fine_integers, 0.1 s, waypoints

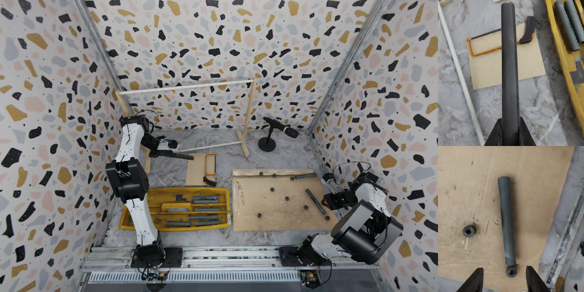R 207 -452 93, 27 9 -96, 28 -96 -2, 41. L 406 285 189, 6 -56 -82, -96 18 -19, 14. Camera -125 66 894, 64 -2 -77, -1 -100 1
20660,-45226,9291,-30243,-4304,-4375,4127,40589,28457,18925,16875,-21491,7239,1440

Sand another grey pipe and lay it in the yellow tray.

21665,-44737,8291,-30188,-4405,-4341,4204,40589,28409,18886,16875,-21482,7222,0
